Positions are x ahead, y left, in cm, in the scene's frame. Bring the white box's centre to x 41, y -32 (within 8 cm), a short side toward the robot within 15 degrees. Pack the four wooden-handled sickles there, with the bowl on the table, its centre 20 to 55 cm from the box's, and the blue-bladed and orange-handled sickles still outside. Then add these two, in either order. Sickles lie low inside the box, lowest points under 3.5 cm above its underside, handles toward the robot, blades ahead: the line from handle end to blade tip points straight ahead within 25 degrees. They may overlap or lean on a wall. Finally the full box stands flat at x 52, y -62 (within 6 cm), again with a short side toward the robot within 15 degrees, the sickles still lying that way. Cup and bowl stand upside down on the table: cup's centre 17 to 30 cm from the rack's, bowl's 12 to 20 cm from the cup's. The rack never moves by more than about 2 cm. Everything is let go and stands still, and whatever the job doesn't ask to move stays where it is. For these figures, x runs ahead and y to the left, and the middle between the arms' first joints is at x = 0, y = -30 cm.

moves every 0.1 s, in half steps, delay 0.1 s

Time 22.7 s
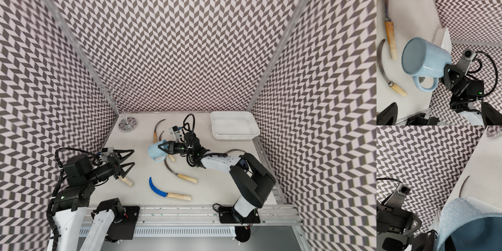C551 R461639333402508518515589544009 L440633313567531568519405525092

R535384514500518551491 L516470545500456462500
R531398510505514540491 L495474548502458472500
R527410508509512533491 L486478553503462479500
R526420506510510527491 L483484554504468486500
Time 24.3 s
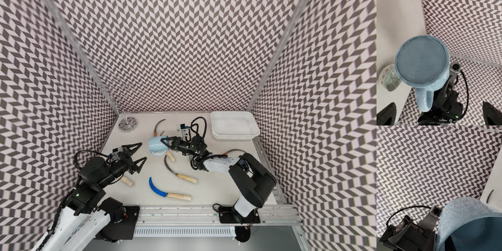C551 R465630336404489527499594534009 L448630321559522578498404528093

R518444500514506513492 L494498517504492497500
R518444500514506513492 L494498517504492497500
R518444500516506514492 L494498517504492497500
R518444500516506514492 L494498517504492497500
R516450499514506513492 L494498517504492497500
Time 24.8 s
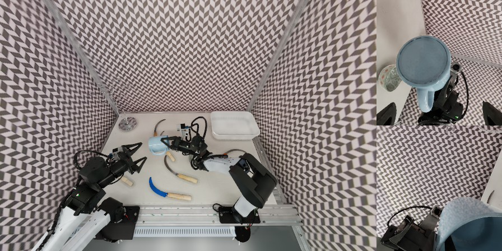C551 R466628336405487527498593536009 L448630321559522578498404528093

R513460500511506510492 L494498517504492497500
R512466499509504509492 L495500515504492497500
R512466499509504509492 L497500512504494497500
R512468499509504509492 L497498507
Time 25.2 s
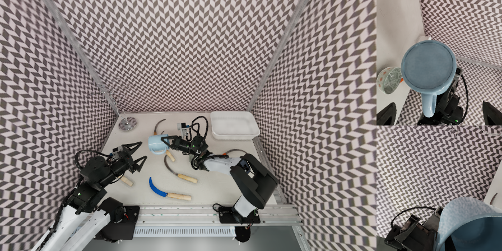C551 R466627336405486528497593536009 L447630323557521579497404527093

R512468499509504509492 L498496504
R512468499510504507492
R512468499508504506492
R512468499508504506492
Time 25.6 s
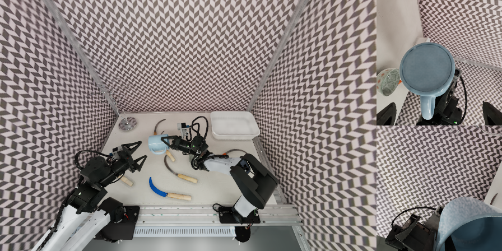C551 R466626336405486528497593537009 L447629323557520580496404527093

R511468501508504506492
R511472501508504506492
R509474500508504506492
R509474500508504506492
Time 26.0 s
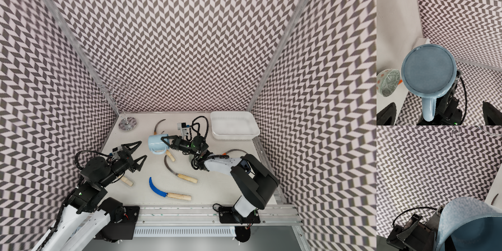C551 R466626336405486528497593537009 L447629324557519580495404526093

R511474501508504506492
R511474501508504506492
R509474500508504506492 L520514509
R509474500508504506492 L537530520
R509474500508504506492 L543534536
R511474501508504506492 L529522547
R511474501508504506492 L512496541506494496500
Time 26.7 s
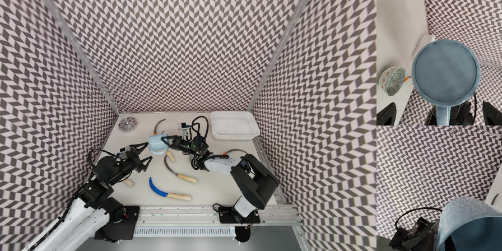C551 R466626336405485528497593537009 L454637327558524577499405531093

R509474500508504506492 L508482535509496495500
R506474496508502506492 L506484529509496495500
R506474496508502506492 L508488530506498496500
R508474497508502506492 L503488521505498498500
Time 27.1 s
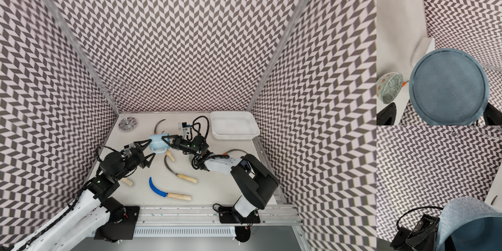C551 R467626337406485530497593537009 L456637332558521579497404528093

R507474494508500506492 L502490519
R505474494508500506492 L500490518
R505474494508500506492 L501492521
R505474494508498506492 L502494523
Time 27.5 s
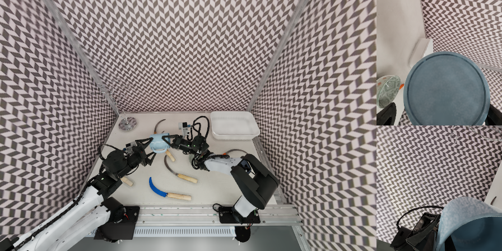C551 R467626338406486531498593536009 L457637334558520579496404527093

R504472491508498506492 L502494523
R502472490508498506492 L500492518
R501470487510496507492 L499492513
R502470486510496507492 L497492507
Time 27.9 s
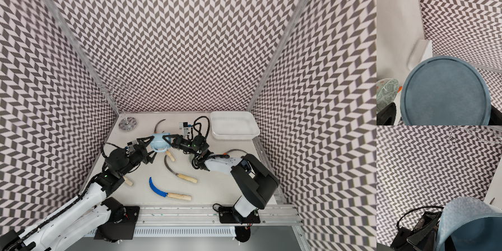C551 R468626339406486532499593536009 L457638336557520579496404527093

R502468486510496507492 L496496505
R501468485510496507492 L496498505
R502468486510496507492 L496496505
R501468485510496507492 L496498505
R501468485510496507492 L496496505497498501460
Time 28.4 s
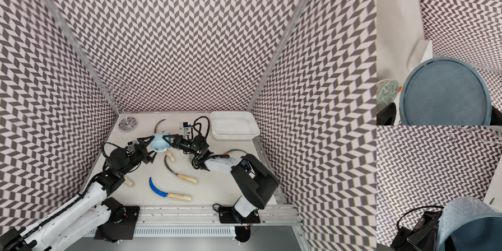C551 R468627339406486532499593536009 L458638337557520579496404527093

R502468486510496507492 L496496505497498501460
R502464486512496508492 L496502505496500503460
R501464487512496508492 L496500503496500503460
R501464487512496508492 L496500503496500503460
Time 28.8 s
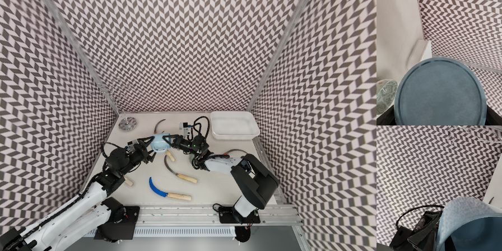C551 R468627338406487532499594535009 L457637337557519580496404526084

R501466487512496508492 L496500505
R501466487512496508492 L496500505
R501466487512496508492 L496500505
R501464487512496508492 L496500505
R501464487512496508492 L496500505
R501466487512496508492 L496502503
R502466486512496508492 L496502503
R501466485513496506492 L497502501
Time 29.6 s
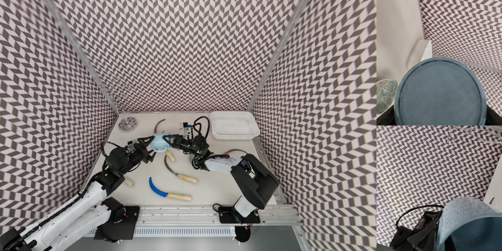C551 R468627339406486533499594535009 L458637337558520579496404527084

R501468485513496506492 L497504501
R501468485513496506492 L497504501
R501468485513496506492 L497504501
R501468485513496506492 L497504501
R501468485513496506492 L497504501
R501468485513496506492 L497504501
R500472487511496505492 L497506501
